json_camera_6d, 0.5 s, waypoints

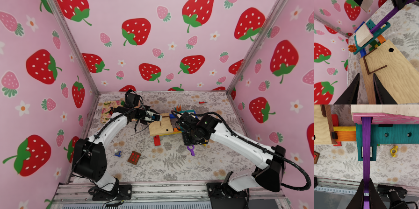R 173 197 750, -3 45 89, 99 -12 9, 11. L -1 70 809, 80 16 57, -18 98 -3, 30. Camera 893, 0 -63 -78
{"right": {"position": [0.173, 0.197, 0.750], "rotation": [-0.147, -0.883, 0.446, 0.989, -0.117, 0.094], "gripper": 0.011}, "left": {"position": [-0.001, 0.070, 0.809], "rotation": [0.567, 0.082, -0.820, -0.181, 0.983, -0.027], "gripper": 0.030}}

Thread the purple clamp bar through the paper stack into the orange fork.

{"right": {"position": [0.172, 0.192, 0.755], "rotation": [-0.155, -0.884, 0.441, 0.988, -0.127, 0.092], "gripper": 0.000}, "left": {"position": [-0.001, 0.070, 0.809], "rotation": [0.568, 0.083, -0.819, -0.182, 0.983, -0.027], "gripper": 0.030}}
